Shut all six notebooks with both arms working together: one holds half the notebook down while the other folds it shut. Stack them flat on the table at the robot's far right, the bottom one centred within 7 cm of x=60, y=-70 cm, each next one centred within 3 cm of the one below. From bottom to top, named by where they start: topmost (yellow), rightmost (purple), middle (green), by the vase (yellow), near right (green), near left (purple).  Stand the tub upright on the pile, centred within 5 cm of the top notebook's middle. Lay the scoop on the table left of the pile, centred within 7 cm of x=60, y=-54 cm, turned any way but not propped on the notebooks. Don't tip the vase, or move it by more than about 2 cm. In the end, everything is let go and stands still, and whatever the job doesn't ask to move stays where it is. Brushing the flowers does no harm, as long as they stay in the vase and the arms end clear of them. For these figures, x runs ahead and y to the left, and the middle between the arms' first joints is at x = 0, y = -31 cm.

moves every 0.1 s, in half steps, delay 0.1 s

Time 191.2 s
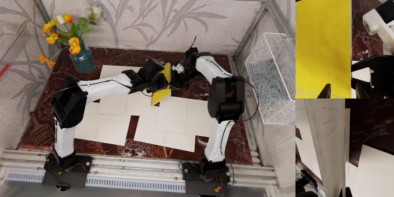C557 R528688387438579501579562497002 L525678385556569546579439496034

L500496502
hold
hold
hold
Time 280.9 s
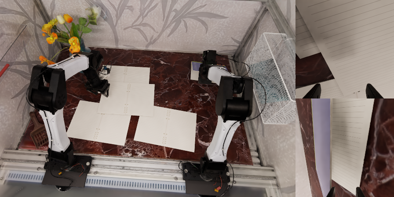C557 R584698419522579558495560420028 L444702384515599491594484469061

R496490474488498503500
R496500470488498503500
R496502470488498503500
R496500474490498503500
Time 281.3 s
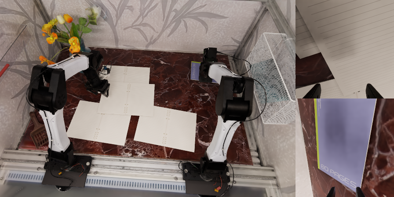C557 R584696419522580556495559419028 L444702384515599491594484469061

R497498476492498502500
R497498480494498502500
R497498486
R497506488
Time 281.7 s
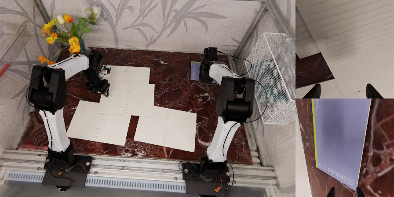C557 R584695417521581555495557418028 L444702384515599491594484469061

R499512490
R500512494
R502510496
R502506498
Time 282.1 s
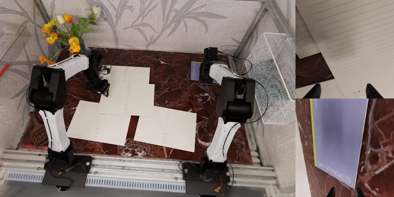C557 R583695416520582554495556417028 L444702384515599491594484469061

R502506498
R502504500
hold
hold
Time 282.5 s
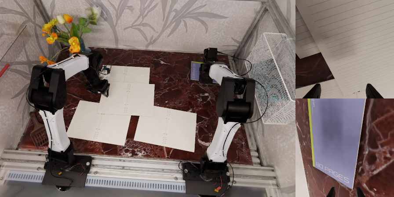C557 R583696416520582553495555417028 L444702384515599491594484469061

hold
R482484495498488498500
R463468488494478496500
R441470477490464495505
R422474475488456495505
R414484473488450493506
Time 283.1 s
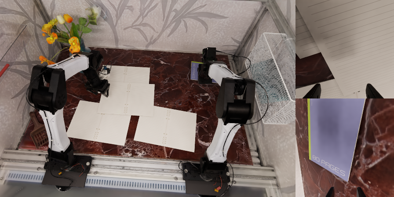C557 R579694413516584552505552415031 L444702384515599492594484469061

R416498469486450493500
R418506465484450493505
R420508461482450493500
R420508461482448493505
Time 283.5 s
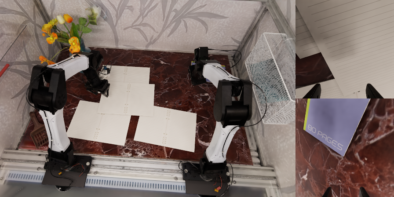C557 R566694410506587549528546416038 L444702384515599492594484469061

R420506461482448493500
R420504461484448493505
R420502465484448493500
R420500467486448495500
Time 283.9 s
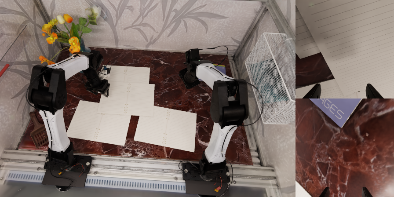C557 R553697404498591541550537422044 L444702384514599492594484469061

R420498471486450495500
R420504471484450495506
R418510469482450493506
R420520465480448493506
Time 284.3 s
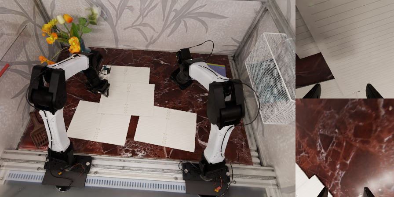C557 R541695400490593536569532435049 L444702384514599492594484469061

R422528461475448491500
R423528458475450491505
R424526460477450491500
R423524458477450491505
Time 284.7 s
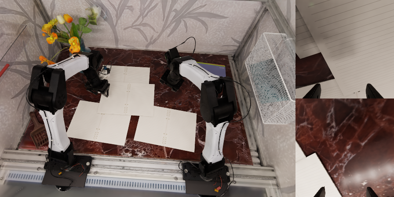C557 R528697395486596525585524453055 L444702384514599492594484469061

R425524458477450491500
R450522467482464493500
R456522467482468493500
R460522468482470493500
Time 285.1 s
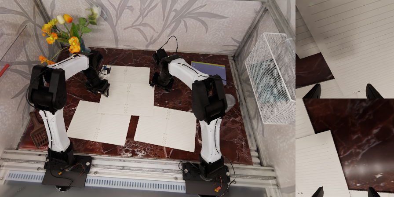C557 R517698391485597516594519473059 L444702384514599492594484469061

R456520473482470493500
R464520474484476495500
R474524473484480495505
R481524477486484495505
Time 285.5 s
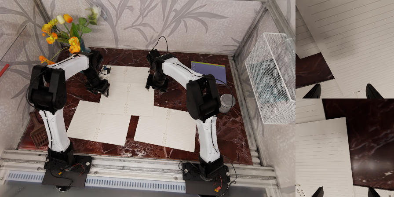C557 R511699389485598510597516485060 L444702384514599492594484469061

R479526481488486495500
R477526481488486497500
R477524481488488497500
R479524483490488497500
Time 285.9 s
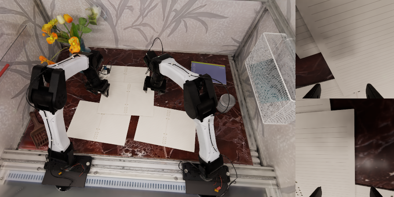C557 R509701387486599506599514491064 L444702384514599492594484469061

R479524483490490497500
R483522485490490497500
R487520487490494497500
R491516490492496498500
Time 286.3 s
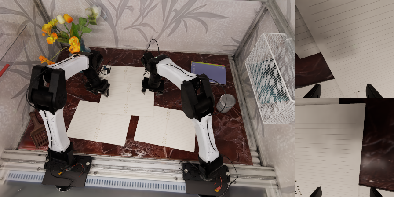C557 R507702386487599504599514495064 L444702384514599492594484469061

R493516488492498498500
R493516490492498498500
R493514490492498498500
R495514490492498498500
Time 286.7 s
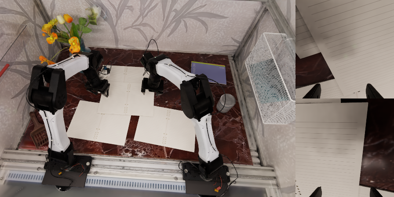C557 R506703386487599503599513496064 L444702384514599492594484469061

R498508492
R500502494
hold
hold
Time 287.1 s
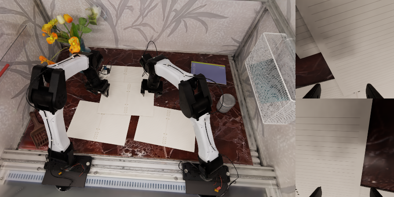C557 R506704385487599500599513496064 L444702384514599492594484469061

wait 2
R500508500 L502508500
R500516498 L504518502498500502500
R500524496 L504526502
R502532492 L504536500
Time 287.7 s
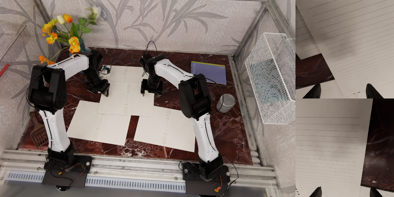C557 R506704385487599500599513497064 L444702384514599492594484469061

R504536494 L502544496
R502536496 L500552492494500504500
R500526500 L499548488492500504500
R500526500 L499544486492502502500
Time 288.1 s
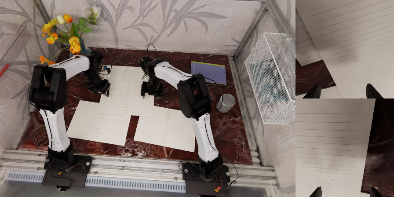C557 R506708384488599499599512497064 L444705386514599494594485469061

R500528500 L499542486492502502500
R502530498 L499540482492502502500
R504532496 L499544482492502502500
R504532496 L499544482492502502500
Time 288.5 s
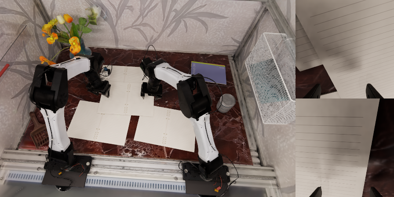C557 R506710384487599500599513497064 L444707386514599494594485470061

R504532496 L499544484492502502500
R504526498 L499538484492502502500
R504522496 L499532484492502502500
R504516496 L499528482492502502500
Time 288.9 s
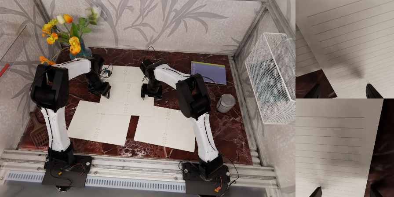C557 R506713384487599500599513497064 L444710386514599495594485469061

R504516496 L499526482492502502500
R504516494 L499526480490502503500
R506516494 L499526480490502503500
R506516494 L499524482492502500500
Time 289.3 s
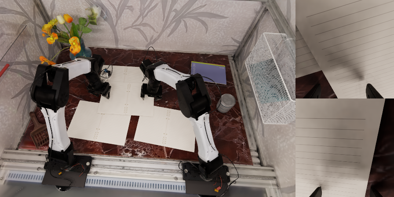C557 R505713384487599501599513497064 L444711386513599494594485470061

R506514492 L501514488
R506516492 L501510490
R506516492 L501510490
R506516492 L501510490
R506516492 L501510490
R506516492 L501510490
R506516492 L501510490
R506516492 L501510490
R506516492 L501510490
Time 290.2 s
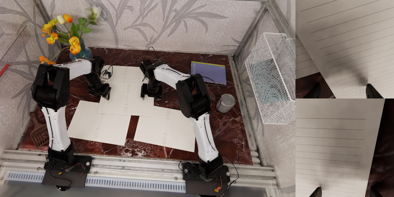C557 R505713384487599501599513497064 L444712385513599493594485470061

R506516492 L501510490
R506516492 L501510490
R498514494 L512508493496500502500
R490512497 L520508495498502504500
R486512501 L526506498498502506500
R482512503 L526506500
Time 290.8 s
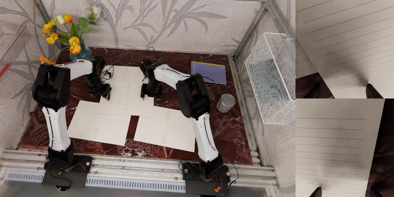C557 R505713384487599501599513497064 L445712385510599493594488469061

R478512501 L524504501498500498500
R474512500 L526502502498500492500
R472512500 L528502502497500490500
R474514500 L530502502497500488500
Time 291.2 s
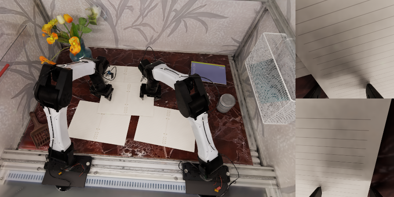C557 R504713384489599500599511498064 L446712384508599493594490468061

R476518499 L532502502497502486500
R478518501 L532502502499502486500
R478518499 L532502502499502486500
R478516499 L532502500497502486500
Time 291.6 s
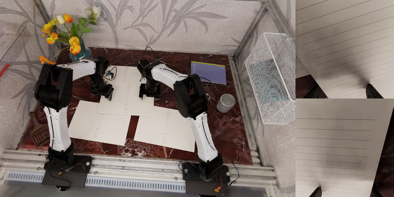C557 R504713384490599500599510497064 L447712384508599493594490468061

R478518499 L532502498497502486500
R478516499 L532502498497502486500
R478516499 L530502498497502486500
R478516499 L530502498497502486500
R478518499 L530502498497502488500
R478516499 L530502498497502488500
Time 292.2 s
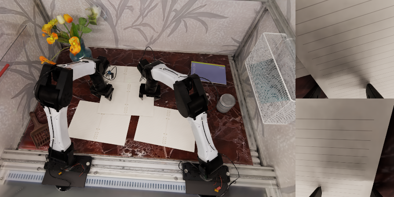C557 R504713384490600500599510497064 L447712384508599492594490468062

R478516499 L528502498497502486500
R478516499 L528502498499502486500
R478516499 L528502498499502486500
R478516499 L530502498499502486500
R478516499 L528502498499502486500
R478516499 L528502498499502486500
R476518499 L530496498499502486500
R472518502 L532488498499504486500
R472518502 L532482498499504486500
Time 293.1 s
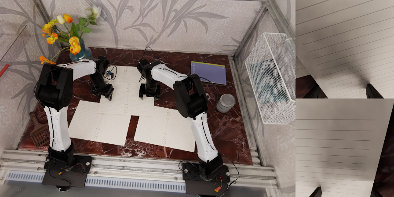C557 R504713385490600500599510496064 L447712384508599492595490469062

R472518502500498506500 L532474498499502486500
R472518500500498508500 L532464498499502486500
R472518502500498508500 L534456500499502484500
R472518502500498508500 L534452502501504484500
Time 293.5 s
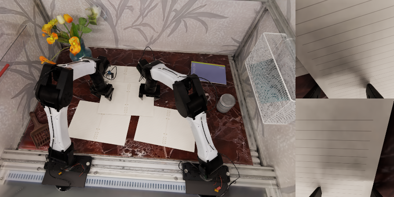C557 R504713385491600500600509496064 L447712384508599491595490469062

R472518502500498508500 L534452502503504484500
R472518502500498508500 L536452502503504484500
R472518502500498508500 L536450504503502484500
R472518502500498508500 L536452506505502484500
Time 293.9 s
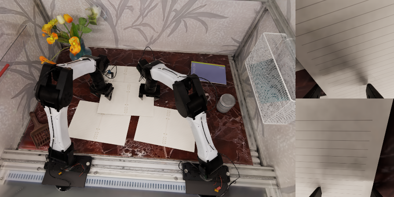C557 R504713385492600500600508496064 L447710384507599489595490469062

R472518502500498508500 L538452504505502484500
R472518502500498508500 L538452502505502484500
R472518502500498508500 L538452506507502484500
R472518502500498508500 L538454506507504482500
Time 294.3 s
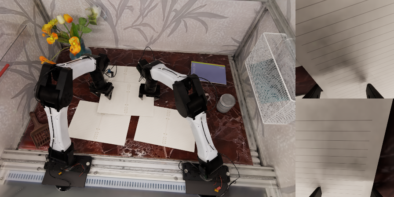C557 R504713385492600500600508496064 L447708384507599488595490470062

R472518502500498508500 L538458506507504482500
R472518502500498508500 L538458506509504481500
R472518502500498508500 L538458506509504481500
R472518502500498508500 L538460506509504481500
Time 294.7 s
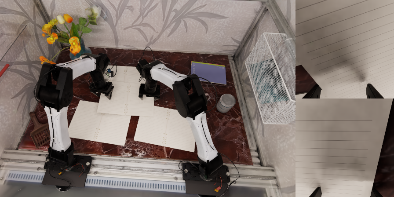C557 R504713385492600500600508496064 L447707383507599488595490470062

R472518502500498508500 L536462506507504484500
R472518502499498510500 L534468506507502484500
R472518502499498510500 L532478506505502484500
R470518500499498510500 L532482506505502484500
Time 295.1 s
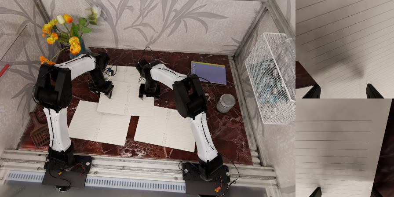C557 R504713385492600500600508496064 L447705383507599489595490469062

R470518502499498510500 L532482506505502484500
R470518502499498510500 L532482506505502484500
R470518502499498510500 L532482506505502484500
R472518500501498510500 L532482506505502484500
R472518502501498510500 L532482506505502484500
R470518500501498510500 L532482506505502484500
R470518500501498510500 L532484506505502484500
R472518500501498510500 L532482506505502484500
R472518502501498510500 L532482506505502484500
R472518502501498510500 L535480512515500479500
R472518502501498510500 L539480518525500475500
R470518500501498510500 L539480518530500472500
R470518500501498510500 L539484518532500472500
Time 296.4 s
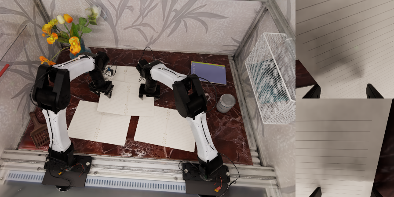C557 R504713385492600500600508496064 L448703383509599493595490469062

R472518502501498510500 L537490516533500474500
R470518502501498510500 L535492516533500474500
R472518500501498510500 L535492516533500474500
R470518500501498510500 L535492514533500474500
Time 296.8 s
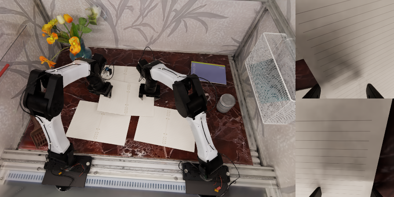C557 R504713385492600500600508496064 L448703383513599507594490469062

R470518502501498510500 L535492514531500474500
R470518502501498510500 L533490514531502474500
R472518502501498510500 L533490512531502474500
R472518500501498510500 L533490512531502474500
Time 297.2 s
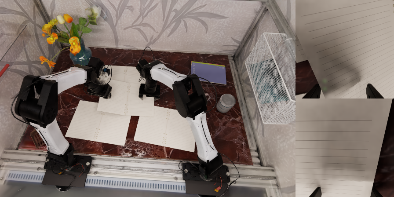C557 R504713385492600500600508496064 L448703383517596520595490469062

R470518500501498510500 L533488512531502474500
R472518502501498510500 L531488510531502476500
R472518502501498510500 L531488510531502476500
R470518500501498510500 L531488510531504476500
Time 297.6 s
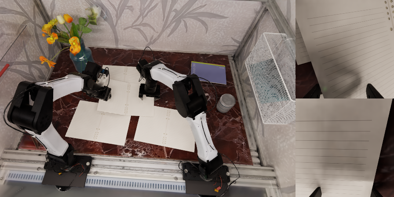C557 R504713385492600500600508496064 L448703383521592533595489469062

R470518500501498510500 L534490506519496479500
R472518502501498510500 L538492500509488481500
R472518502501498510500 L540490502503480484500
R470518500499498510500 L538490504503476486500
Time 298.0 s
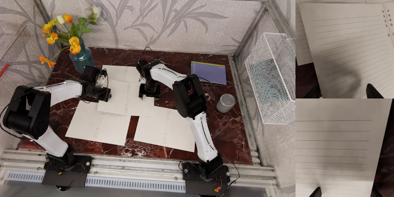C557 R504713385492600500600508496064 L448703383522589541596488474062

R470518502499498510500 L538492506503472486500
R470518500499498510500 L538492506501472486500
R470518500501498510500 L537490508501470486500
R470516502501498510500 L537490510499470486500
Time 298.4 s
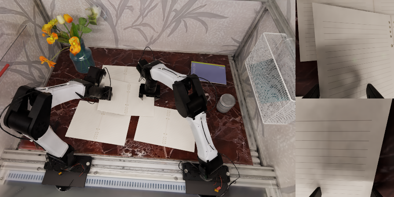C557 R504713385493600500600507496064 L449702385514588545599489490062

R470518500499500510500 L536490506499478488500
R470518500499500510500 L536490502497488488500
R470518502499500510500 L540484498497494486500
R470518500501498510500 L546476495495498482500
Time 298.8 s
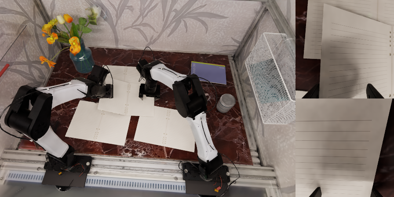C557 R504713385493600500600507496064 L450699385508588547599490501062

R470518500501498510500 L552468493495500480500
R470518500499498510500 L555460489495502476500
R472516500499500510500 L557456489496500474500
R474514500499500510500 L557456489496500474500
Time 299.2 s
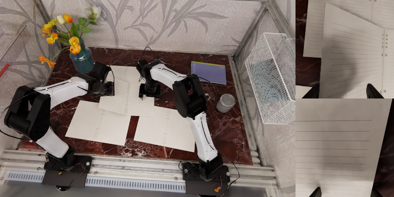C557 R504713385493600500600507496064 L453694385510588547599488503063

R474516500501498510500 L552462499500502468495
R474516500499498510500 L517460521508494471495
R480512501499500510500 L486466533511490475493
R488508501499500510500 L470470540513488477495
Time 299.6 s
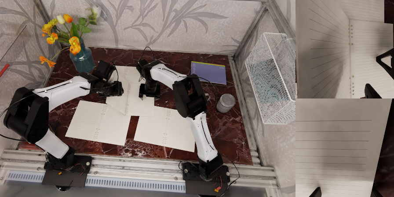C557 R504713385493600500600507496064 L467690381531586541595469495057

R496504500499498510500 L462480536513490479493
R502500500499498510500 L460490530511492481500
R514494501499500514500 L455498527509492481488
R522488503499500516500 L453500527509490481490
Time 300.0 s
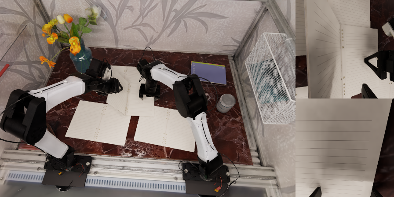C557 R504713384491600500600509497064 L467687383544580540589454494048

R526486502499500516500 L453502527511490485494
R528486504499500510500 L457500527512488491500
R532484504501500516500 L461496526512488497500
R534484504501500520500 L463494526512488503500
